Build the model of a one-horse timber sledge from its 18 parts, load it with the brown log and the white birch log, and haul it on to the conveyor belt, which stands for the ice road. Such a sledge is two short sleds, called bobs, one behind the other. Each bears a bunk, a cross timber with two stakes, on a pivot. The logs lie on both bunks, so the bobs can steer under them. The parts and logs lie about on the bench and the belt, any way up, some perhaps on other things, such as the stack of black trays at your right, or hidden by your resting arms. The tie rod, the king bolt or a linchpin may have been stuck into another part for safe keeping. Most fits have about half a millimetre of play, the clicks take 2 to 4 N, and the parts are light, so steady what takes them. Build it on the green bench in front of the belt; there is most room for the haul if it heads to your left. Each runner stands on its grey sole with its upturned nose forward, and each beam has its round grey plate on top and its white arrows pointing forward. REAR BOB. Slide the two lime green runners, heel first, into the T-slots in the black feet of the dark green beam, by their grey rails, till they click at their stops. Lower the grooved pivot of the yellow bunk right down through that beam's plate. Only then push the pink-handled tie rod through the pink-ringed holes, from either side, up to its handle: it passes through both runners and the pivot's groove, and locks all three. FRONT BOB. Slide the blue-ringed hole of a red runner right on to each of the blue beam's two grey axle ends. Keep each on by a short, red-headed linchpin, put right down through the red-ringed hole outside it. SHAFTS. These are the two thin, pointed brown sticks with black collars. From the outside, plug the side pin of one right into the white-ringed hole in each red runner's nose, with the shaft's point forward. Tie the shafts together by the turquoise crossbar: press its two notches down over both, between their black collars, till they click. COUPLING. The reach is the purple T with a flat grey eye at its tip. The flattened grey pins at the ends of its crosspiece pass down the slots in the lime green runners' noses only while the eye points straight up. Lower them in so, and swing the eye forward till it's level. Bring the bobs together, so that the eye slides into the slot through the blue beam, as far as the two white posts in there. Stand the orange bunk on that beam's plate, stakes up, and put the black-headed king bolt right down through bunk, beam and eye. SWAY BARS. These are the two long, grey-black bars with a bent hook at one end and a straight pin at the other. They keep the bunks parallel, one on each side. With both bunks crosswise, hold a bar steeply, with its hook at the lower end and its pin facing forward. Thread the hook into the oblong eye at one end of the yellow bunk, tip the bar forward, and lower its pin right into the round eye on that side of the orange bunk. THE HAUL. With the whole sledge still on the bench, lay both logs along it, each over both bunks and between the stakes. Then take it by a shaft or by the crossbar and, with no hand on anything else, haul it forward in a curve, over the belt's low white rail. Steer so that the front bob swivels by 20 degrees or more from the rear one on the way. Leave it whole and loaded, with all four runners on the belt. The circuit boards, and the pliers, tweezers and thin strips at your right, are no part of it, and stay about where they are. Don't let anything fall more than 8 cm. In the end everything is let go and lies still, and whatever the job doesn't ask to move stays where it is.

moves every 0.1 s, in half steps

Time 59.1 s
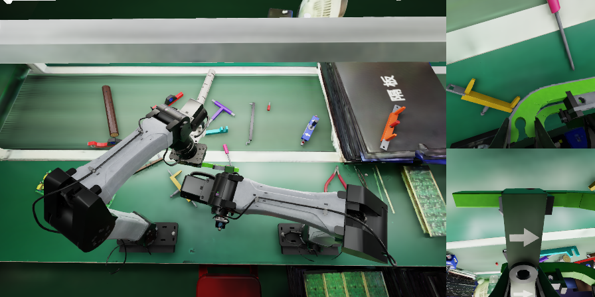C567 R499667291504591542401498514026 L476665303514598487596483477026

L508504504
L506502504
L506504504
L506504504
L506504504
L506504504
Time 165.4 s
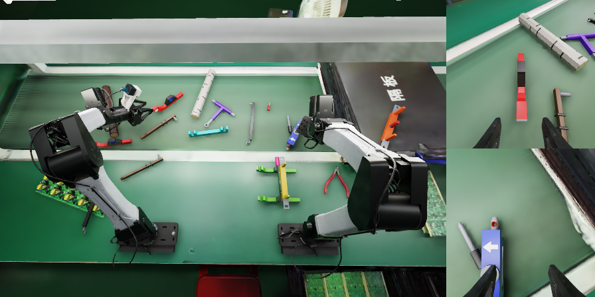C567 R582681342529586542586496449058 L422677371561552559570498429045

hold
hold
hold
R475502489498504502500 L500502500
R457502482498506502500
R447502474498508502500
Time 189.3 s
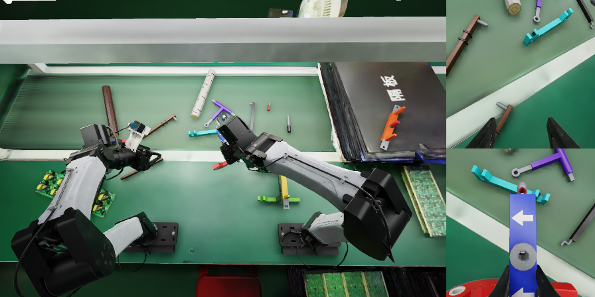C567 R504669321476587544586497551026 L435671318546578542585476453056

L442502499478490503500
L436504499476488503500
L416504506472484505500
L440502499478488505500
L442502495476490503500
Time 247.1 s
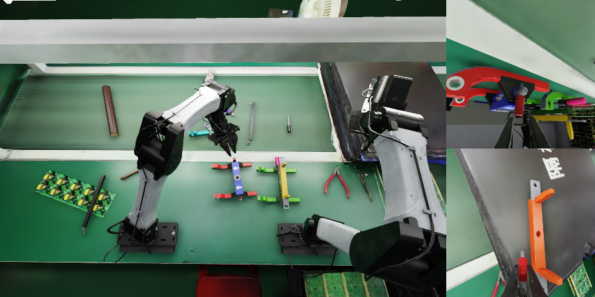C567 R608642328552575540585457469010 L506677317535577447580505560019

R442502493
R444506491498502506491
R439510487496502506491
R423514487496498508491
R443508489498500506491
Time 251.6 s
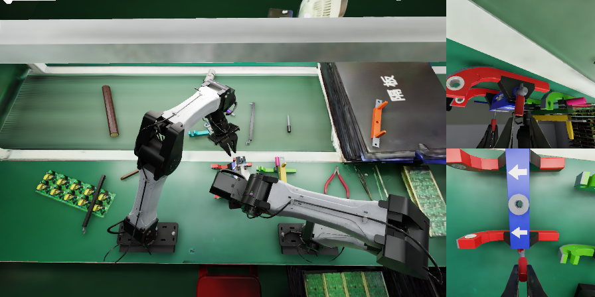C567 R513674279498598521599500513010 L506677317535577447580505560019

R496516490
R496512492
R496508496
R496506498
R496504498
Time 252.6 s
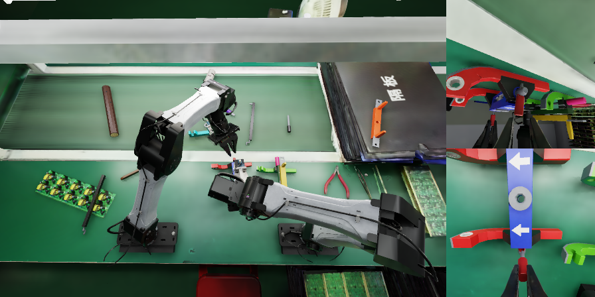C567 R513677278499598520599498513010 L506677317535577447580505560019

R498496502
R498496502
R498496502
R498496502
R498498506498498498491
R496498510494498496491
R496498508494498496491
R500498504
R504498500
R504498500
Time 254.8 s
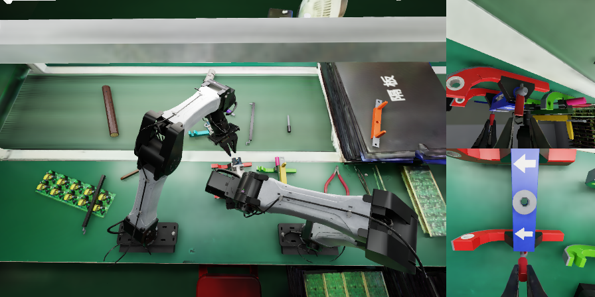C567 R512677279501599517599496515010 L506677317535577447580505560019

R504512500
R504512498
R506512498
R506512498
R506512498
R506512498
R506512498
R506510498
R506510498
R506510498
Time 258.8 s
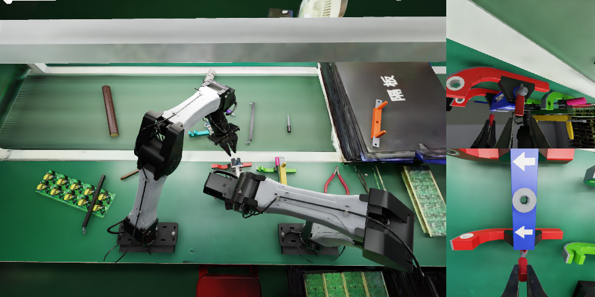C567 R512677278503599517599494514010 L506677317535577447580505560019

R500506506
R500506506
R498508506
R498508506
R500510506498500500491
R500512502
R502514498
R504514496
R506514496
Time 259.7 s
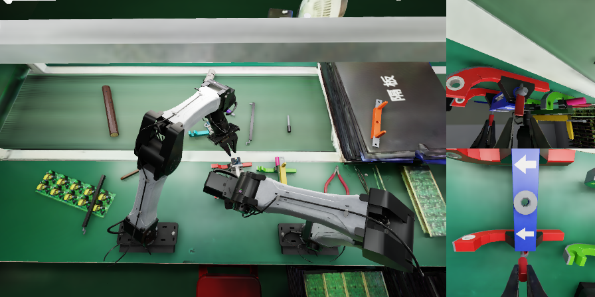C567 R511677279503598517599495514010 L506677317535577447580505560019

R506514498
R508514498
R508514498
R506514496
R504510496
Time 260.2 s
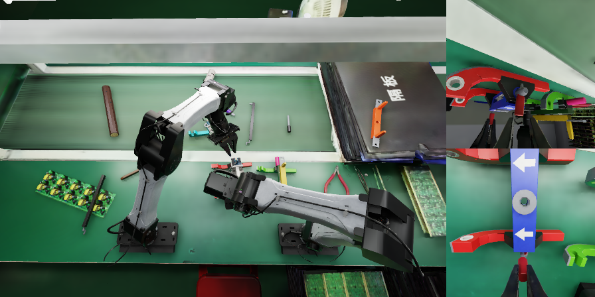C567 R512677278503599517599495514010 L506677317535577447580505560019

R504510496
R504510496
R504510496
R504510496
R504510496
R504508496
R504508496
R504508496
R504510496
R504504498
R506498498498500496491
R504496500
R504492502
R502492504
R502492504
R502492502
R502492502
R502492502
R500492502
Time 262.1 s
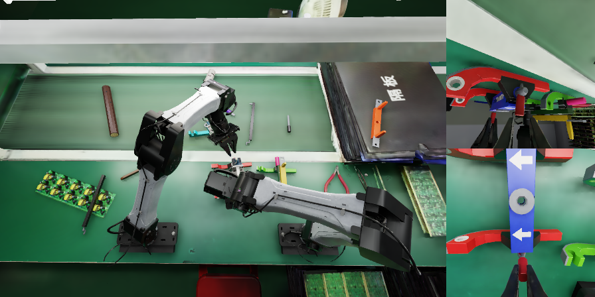C567 R512678278505599516599493514010 L506677317535577447580505560019

R494488504
R494490502
R494494502
R496496502
R496498500
R498498500
R500498500500500506491
R504498500500500510491
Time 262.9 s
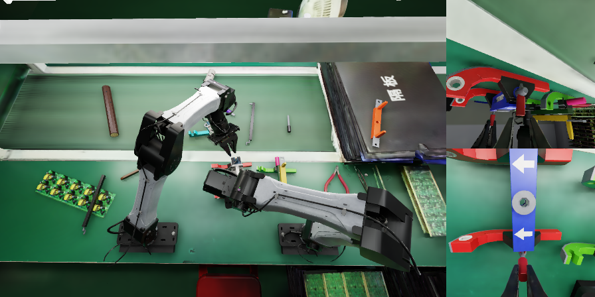C567 R512676279504599516599494514010 L506677317535577447580505560019

R504502500500500510491
R506508498498498506491
R504512494
R502514494
R500514494
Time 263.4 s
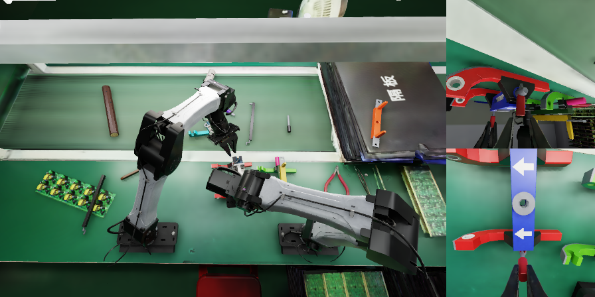C567 R512676279501599516599497514010 L506677317535577447580505560019

R500514494
R498514492
R498514492
R500516494
R502518496
R504518498
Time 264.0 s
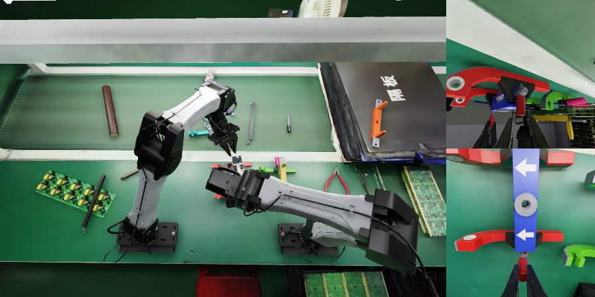C567 R512676279500599516599497514010 L506677317535577447580505560019

R510520498
R510520496
R508518494
R506514496
R506514496
R506514496
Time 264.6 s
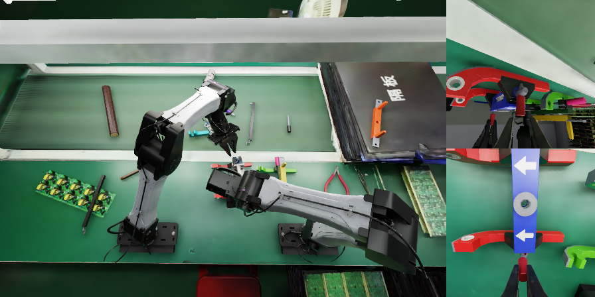C567 R512677279500599516599497515010 L506677317535577447580505560019

R506512496
R506512496
R506512496
R506512496
R506512496
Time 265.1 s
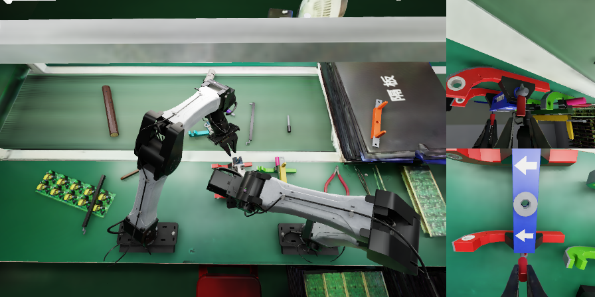C567 R512677279499599516599498515010 L506677317535577447580505560019

R506512496
R506512496
R506512496
R506506496498502494491
R506500496498504494491
R504498496498504494491
R502494496
R500494496
R500494498
R502494498
R502494500
R502494498
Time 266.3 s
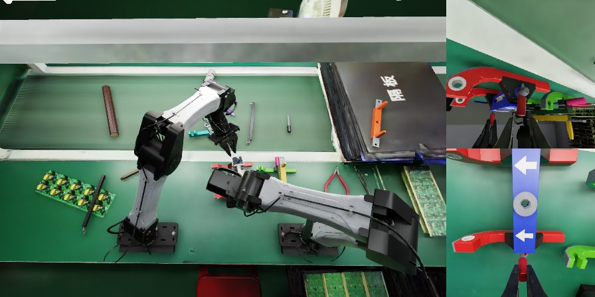C567 R512677279500599516599498514010 L506677317535577447580505560019

R502494498
R502494498
R500494500
R494492502
R492494502
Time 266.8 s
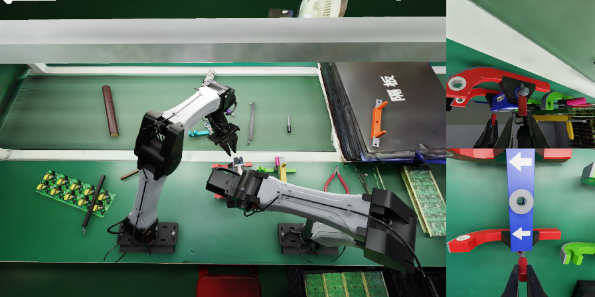C567 R513677278503599515599495512010 L506677317535577447580505560019

R494496502
R494498502
R496498502
R496498502
R496500500500498506491
R498502500498498510491
R500504498498498508491
R504508496
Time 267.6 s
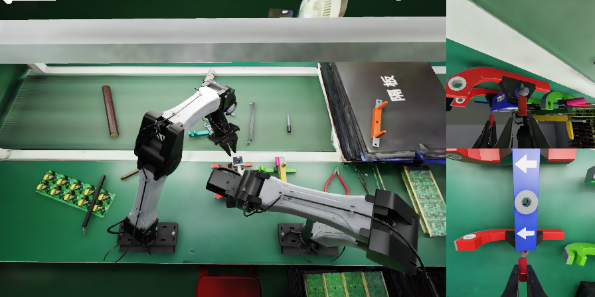C567 R512676279500599515599498513010 L506677317535577447580505560019

R506510498
R510510500
R510508502
R512508503
R512510501
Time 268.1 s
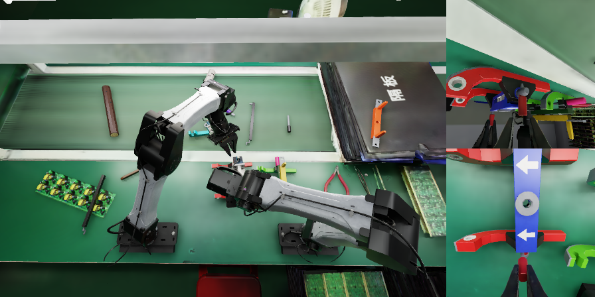C567 R512677279499599515599499513010 L506677317535577447580505560019

R510510502498500500491
R508512496
R506512492
R508512492
R510512494
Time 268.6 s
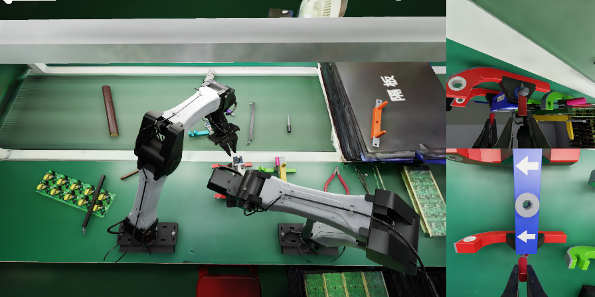C567 R511677279498599515599500513010 L506677317535577447580505560019

R510512496
R512510495
R512510495
R512510495
R512508495
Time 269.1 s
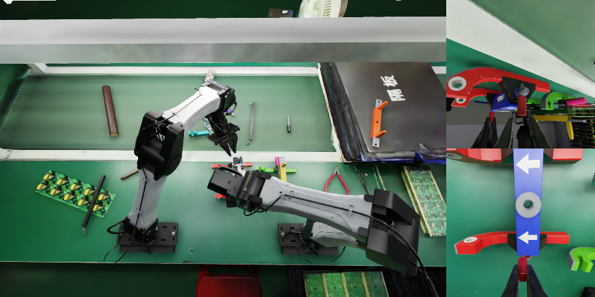C567 R511678279498599515599500513010 L506677317535577447580505560019

R510504498
R504500498
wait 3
R506494500500496496491
R510490500498492494491
R508486500498492496491
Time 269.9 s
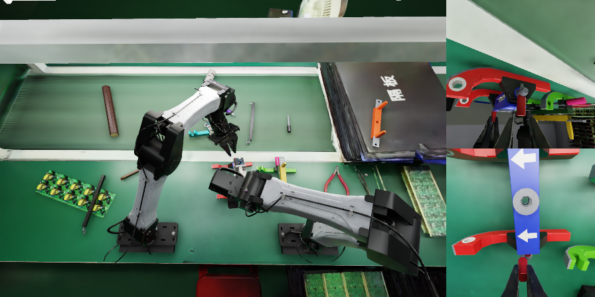C567 R513679278499599514599499514010 L506677317535577447580505560019

R502480502500490498491
R500482504500492500491
R500484508
R498488508
R496490506
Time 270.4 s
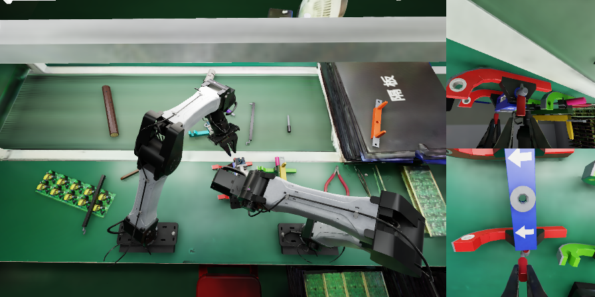C567 R515677278500599513599498516010 L506677317535577447580505560019

R494490506
R494492506
R494492504
R494492504
R494492504
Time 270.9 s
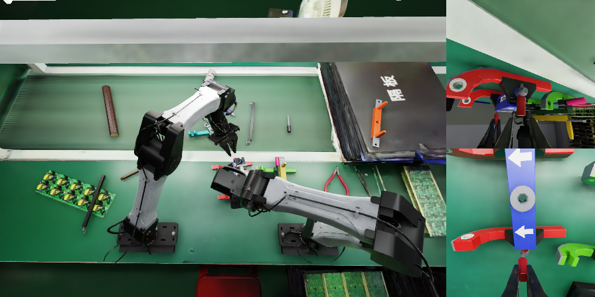C567 R515677278500599513598497517010 L506677317535577447580505560019

R492492506
R492494504
R494498502
hold
hold
R500502502500496500491
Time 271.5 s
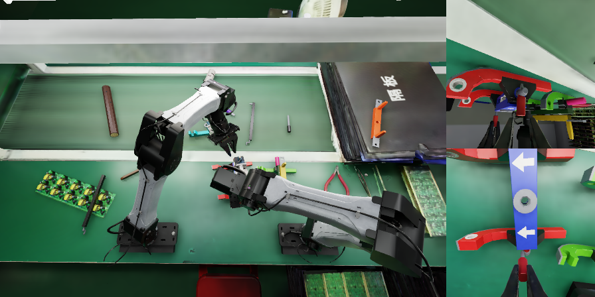C567 R514676279500599514598498518010 L506677317535577447580505560019

R504500502500490500491
R508502504500490498491
R510502502500492498491
R510502500
R508504498
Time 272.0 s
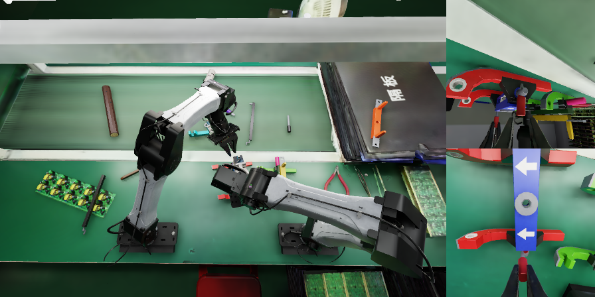C567 R514676279499599514597498523010 L506677317535577447580505560019

R508504498
R508506498
R508506498
R508506498
R508506498
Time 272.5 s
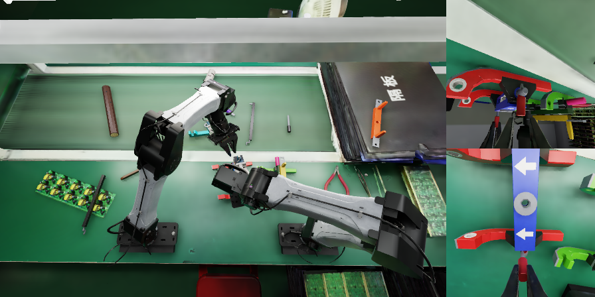C567 R515676279499599514597498523010 L506677317535577447580505560019

R506504498
hold
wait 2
R500502498
R500504498500500502491
R502506496
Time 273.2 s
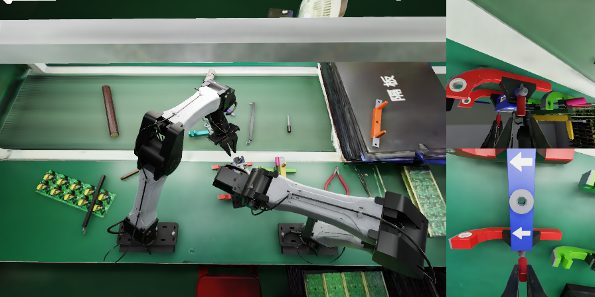C567 R516677279500599513597497523010 L506677317535577447580505560019

R500506496
R494504500
R490502502
R488502505
R486502507
R486504507
R486506507
R488508505
R492510502
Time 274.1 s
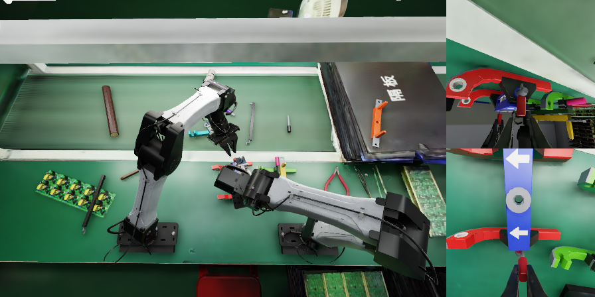C567 R517677279500599514597497523010 L506677317535577447580505560019

R494510502
R494510502
R492508502
R490506500
R490504502
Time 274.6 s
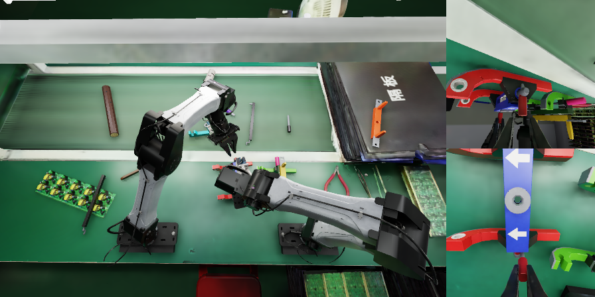C567 R517678279500599514597497523010 L506677317535577447580505560019

R492504500
R494504500
R496504498
hold
hold
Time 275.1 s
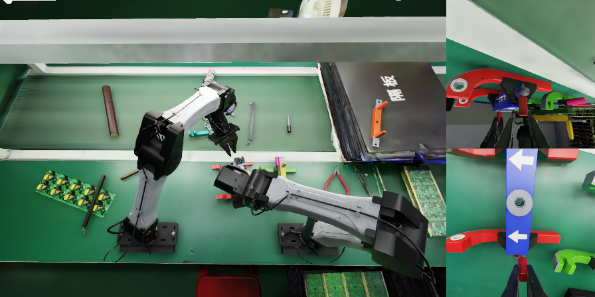C567 R516679279499599514597498523010 L506677317535577447580505560019

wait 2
R500496498500504500491
R500490496498508500491
R496486496500510502491
R494482498500510504491
R488482499500508504491
R484482499500504504491
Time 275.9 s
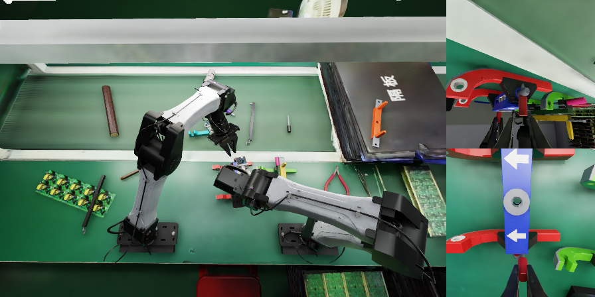C567 R516678279499599513598498518010 L506677317535577447580505560019

R484484499
R488488501
R492490500
R492488500
R492488500
R492488500
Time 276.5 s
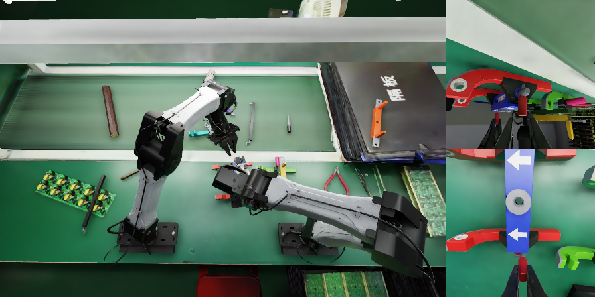C567 R515677279498599513598499518010 L506677317535577447580505560019

R494490500
R498496500
hold
hold
hold
R500500498502504496491
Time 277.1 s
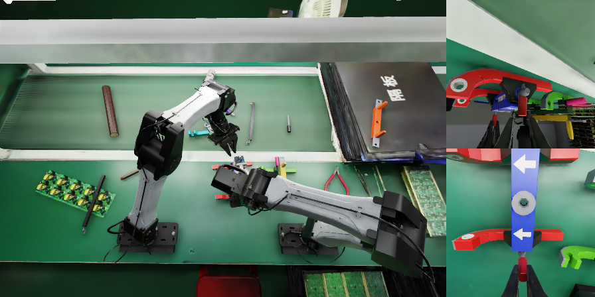C567 R513677279498599513598500518010 L506677317535577447580505560019

R498502494502506494491
R498504496502506494491
R504506500502504496491
R508504506
R506504510
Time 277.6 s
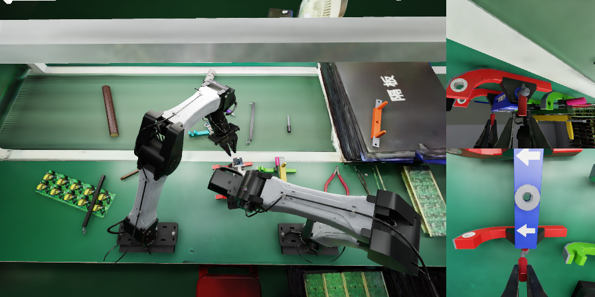C567 R512677277499599513599499516010 L506677317535577447580505560019

R507506512
R505506514
R505506512504502498491
R505506512
R506508508
R508510504
R508510504
R510510506
